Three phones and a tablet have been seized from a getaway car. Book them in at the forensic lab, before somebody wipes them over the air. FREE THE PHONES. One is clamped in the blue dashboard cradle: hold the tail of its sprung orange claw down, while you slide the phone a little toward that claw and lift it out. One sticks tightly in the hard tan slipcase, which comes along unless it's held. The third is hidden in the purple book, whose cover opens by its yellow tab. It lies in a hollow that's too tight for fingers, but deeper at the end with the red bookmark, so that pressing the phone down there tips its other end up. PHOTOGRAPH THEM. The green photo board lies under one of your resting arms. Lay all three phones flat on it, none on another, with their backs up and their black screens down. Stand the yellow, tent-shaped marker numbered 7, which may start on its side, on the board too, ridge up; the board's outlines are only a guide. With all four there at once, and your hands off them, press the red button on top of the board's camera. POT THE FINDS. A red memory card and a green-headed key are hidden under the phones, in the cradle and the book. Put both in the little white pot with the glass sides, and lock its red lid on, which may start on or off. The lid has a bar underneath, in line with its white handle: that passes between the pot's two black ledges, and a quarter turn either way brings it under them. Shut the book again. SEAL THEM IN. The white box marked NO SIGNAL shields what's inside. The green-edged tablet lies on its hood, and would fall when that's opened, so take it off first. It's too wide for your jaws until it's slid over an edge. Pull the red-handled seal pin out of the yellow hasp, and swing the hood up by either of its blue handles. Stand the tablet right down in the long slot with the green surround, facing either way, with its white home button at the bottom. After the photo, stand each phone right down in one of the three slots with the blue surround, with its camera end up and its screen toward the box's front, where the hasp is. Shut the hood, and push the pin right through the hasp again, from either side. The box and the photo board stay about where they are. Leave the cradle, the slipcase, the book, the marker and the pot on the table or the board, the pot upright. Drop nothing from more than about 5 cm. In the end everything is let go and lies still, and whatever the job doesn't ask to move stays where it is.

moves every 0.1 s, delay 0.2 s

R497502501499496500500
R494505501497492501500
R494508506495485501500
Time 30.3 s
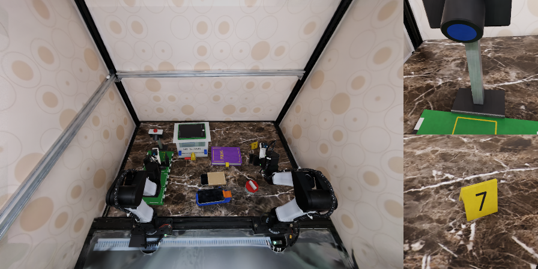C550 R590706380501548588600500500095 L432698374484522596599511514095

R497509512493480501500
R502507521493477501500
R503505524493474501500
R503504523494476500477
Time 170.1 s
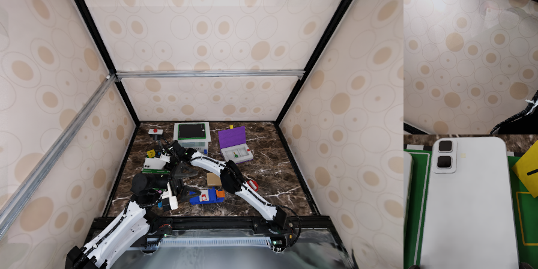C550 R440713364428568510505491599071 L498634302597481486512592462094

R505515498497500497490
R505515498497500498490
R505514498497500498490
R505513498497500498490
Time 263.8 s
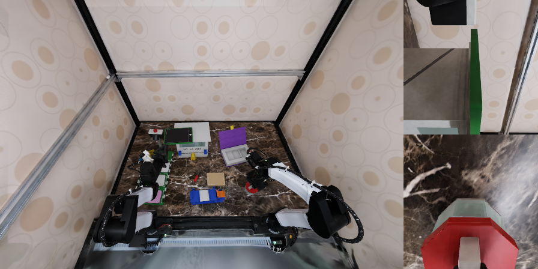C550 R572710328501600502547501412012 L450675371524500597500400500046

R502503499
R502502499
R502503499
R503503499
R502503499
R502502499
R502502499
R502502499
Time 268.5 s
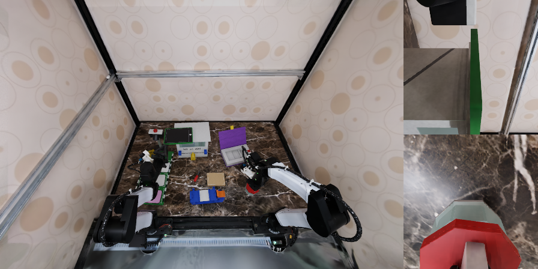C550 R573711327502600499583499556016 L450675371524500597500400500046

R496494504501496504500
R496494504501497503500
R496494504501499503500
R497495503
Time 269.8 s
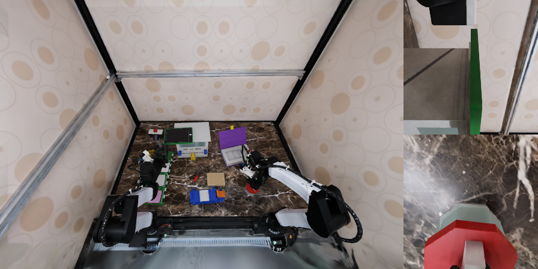C550 R572709328499600500578501562016 L450675371524500597500400500046

R501498496498500499511 L498497514501496500500
R503497494497500499500 L499496522501495500500
R503487494497500498500 L503494527502496500500
R503478494497500498500 L504489528504497500500
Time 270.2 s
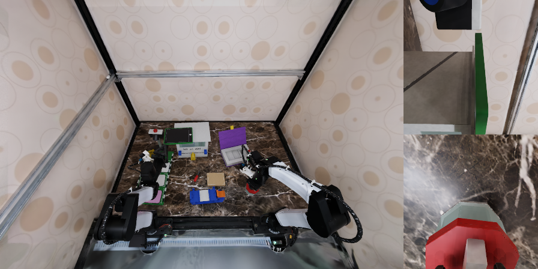C550 R572709327499600499578501562036 L450677372522502598500400503046

R499470505500501500500 L504489523504498500500
R497468513503502501500 L503490518503499500500
R494475524505504502500 L503490511503500500500
R492484531506505503500 L502491508503500500500
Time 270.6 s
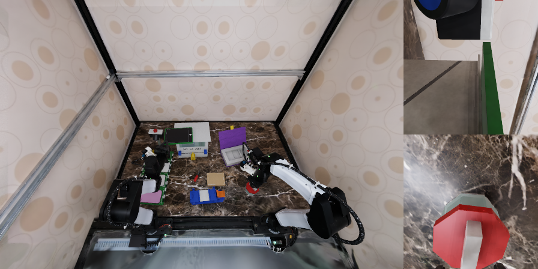C550 R572702329499600500579501562036 L451678380519504598500400504046

R494494526504505502500 L502493506
R493497530504505502500 L502493505
R491495536505506503500 L502492504
R489492545507507504500 L502492504
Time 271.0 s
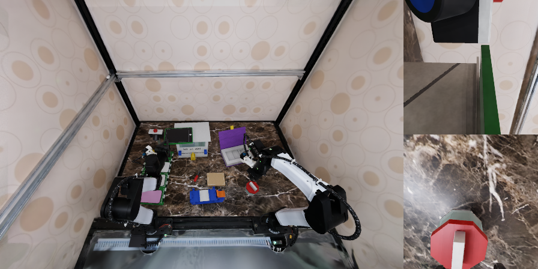C550 R570695336496600505581500559036 L451678381519504598500400504046

R488492548508507504500 L502492504
R489493546508507504508 L502493503502500500460
R489493546508507504508 L501496502502500500460
R489493547508508504500 L500498501501500500476
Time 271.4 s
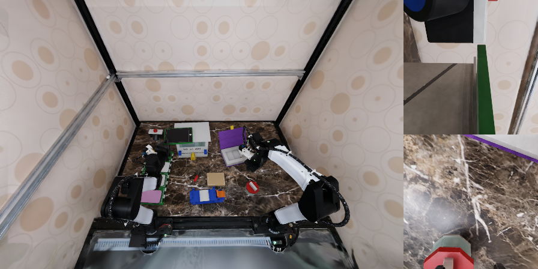C550 R567692348494599511584499555038 L451677382519502598500400502035

R489492548508508504500 L500502500499500500492
R488492548509508504500 L500501500499500500492
R488493548509508504500 L500501500499500500492
R489493548509508504500 L500502500
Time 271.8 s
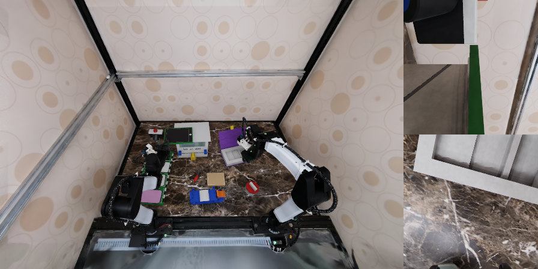C550 R564689362492598519587498549044 L451675382519500598500400500009

R490493549509508504500
R490492550509508504500
R490492549509508504500
R490492550509508504500 L500503500
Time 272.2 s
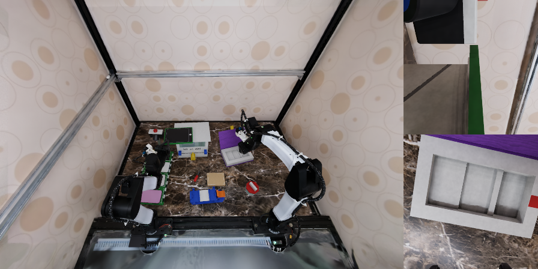C550 R561686375489596526590498544044 L451675382519500598500400500009

R491493549509509504500 L500504500498500500492
R491493550509509504500 L500504500497500500492
R491493549509509503500 L500504499495500500492
R492492550509509503500 L500503495494500501492
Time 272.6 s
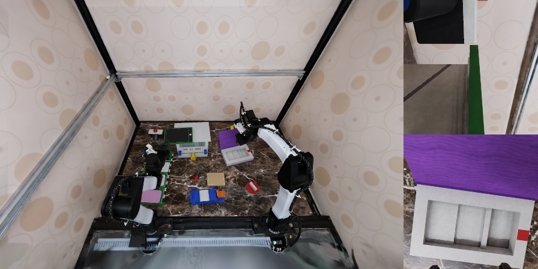C550 R558683388488594533593499538044 L451675383519500598500400500009

R493493549509509503500 L500502491493500501492
R494494547508508503500 L502502482492501503492
R494495545507508502500 L503502475492502505492
R495497537506507502500 L506498469493505510492
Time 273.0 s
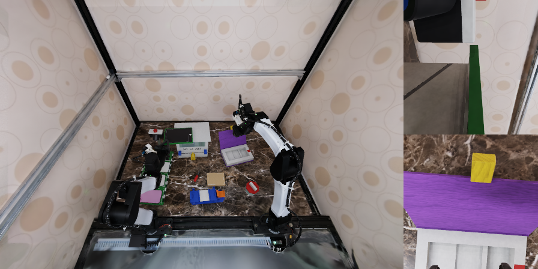C550 R555680402486590541595500532044 L451674381519504598500400504009

R496499530505506501500 L507495464494507514492
R499502519503505500500 L507490463496508518492
R499502515503504500500 L506487463497508521492
R500504510502503500500 L503487463497507523492
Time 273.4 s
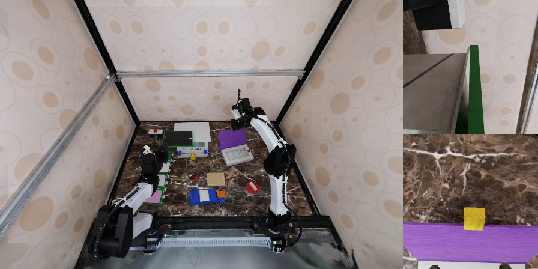C550 R552677412485587547596501528044 L452670373520511597509401509009

R500504509502503500500 L499487463497505525492
R500504509503502499500 L494493462496502527492
R500504509503502499500 L489499462494499528492
R500504509503502499500 L484505464493495528492
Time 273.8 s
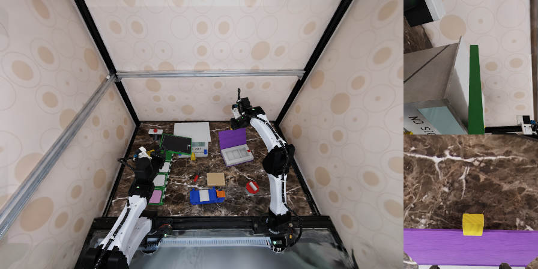C550 R552677413485587547596502527044 L451663361522515596530405509009

R500504509503502500500 L479507467493492528492
R500504508 L476501474497489526492
R499505507 L474496479500486524492
R500505504 L476497489500485521492
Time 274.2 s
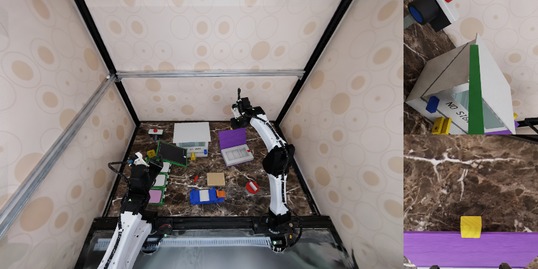C550 R552677414486586549596501526044 L448665348514527595553417516009

R500504502 L477498495501484518492
R500503500 L480499504501485514492
L484499509501486510492
L488501512501489507492
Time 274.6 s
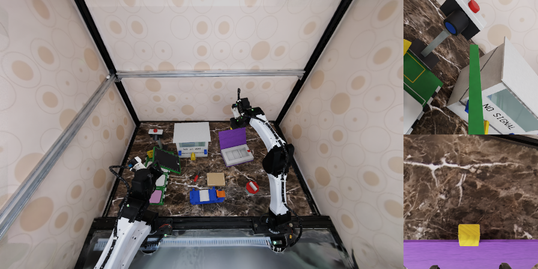C550 R552678415486586550597501525044 L443669344499534594567431526009

L491497510503491504492
L494493509505494502492
L497492509506495501492
L499494510505497500492
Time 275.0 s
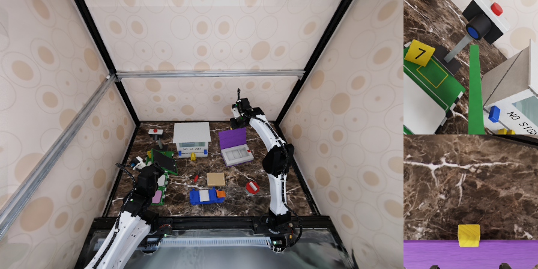C550 R552678415486586550597501525044 L441673345488540591571440536009

L500496511504497500492
L499495510505497499492
L500494508506498499492
L501493507506499498492
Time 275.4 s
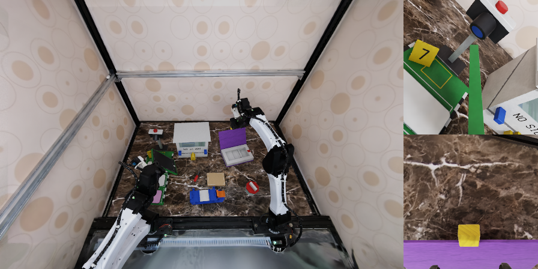C550 R552678415486586550597501525044 L441675346486542590572442538009

L501492506506499498492
L500493506506499498492
L500493506506499498492
L500493506506499498492
L500493506506499498492
L500493506506499498492
L500493506505499498492
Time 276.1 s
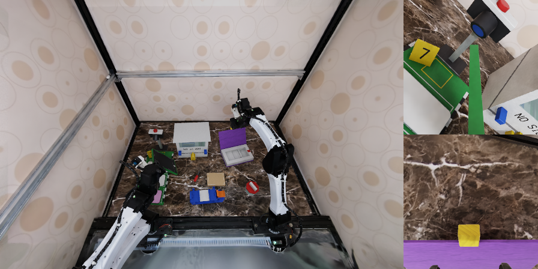C550 R552678415486586550597501525044 L441675347486542590572442538009

L500493504504499499492
L500494503504499499492
L500496502
L498499501
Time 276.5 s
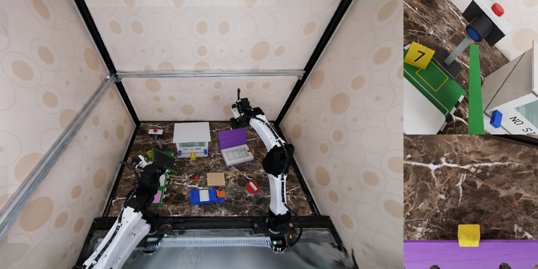C550 R552678415486586550597501525044 L441674348486539591571440536009

hold
hold
hold
hold
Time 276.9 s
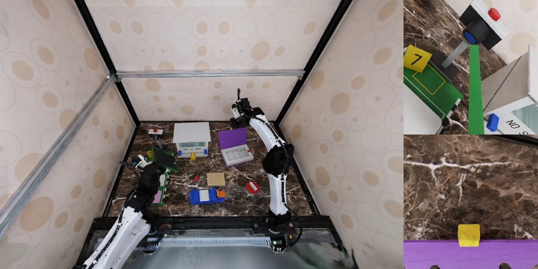C550 R552678415486586550597501525044 L441673348486537592571439536009

hold
hold
R499501503501500500495
R498502506501500500495
R496509511502500500494
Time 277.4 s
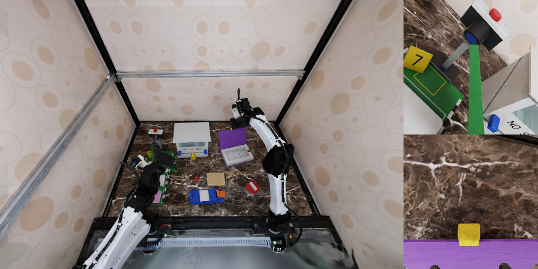C550 R552678415486586550597501525043 L441673348485537592571439536009

R494515516502500501494
R494518519503500501494
R493518520503500501500
R495514516503500501500
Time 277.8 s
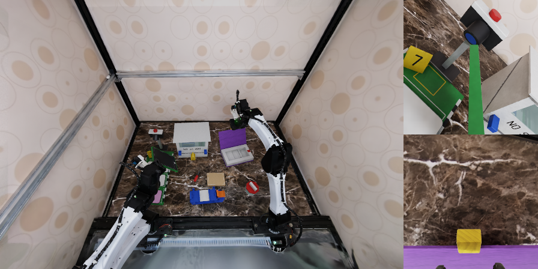C550 R552682416487587548597501525034 L441673348485537592571439536009

R496509513
R496502510503500501500
R497499508503500501500
R498499507
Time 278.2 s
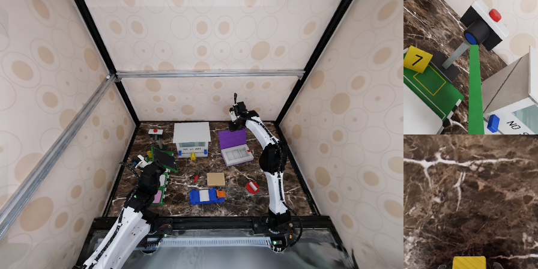C550 R551689419487587547597501525032 L441673348485537592571439536009

R498498506
R498498506502500501495
R498498506502500501495
R498498505502500500494
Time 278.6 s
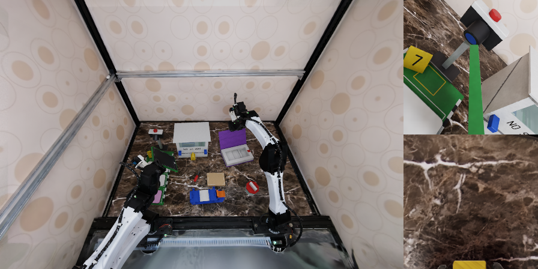C550 R551689420487587548597501525031 L441673348485537592571439536009

R499497504502500500494
R499496502502500500494
R499495502501500500494
R499496501501500500494
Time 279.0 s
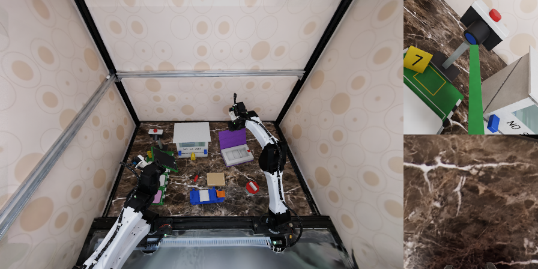C550 R551690421487587548597501525023 L441673348485537592571439536009

R499496501501500501494
R499495501502500501495
R499496501502500501495
R499496502502500501507
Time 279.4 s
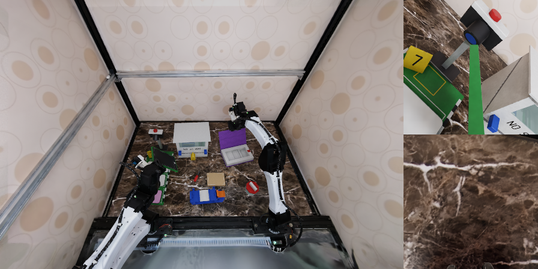C550 R551690421487587548597501525020 L441673348485537592571439536009

R499495502
R498493505504500501500
R498491508506500502500
R497485511511500503500
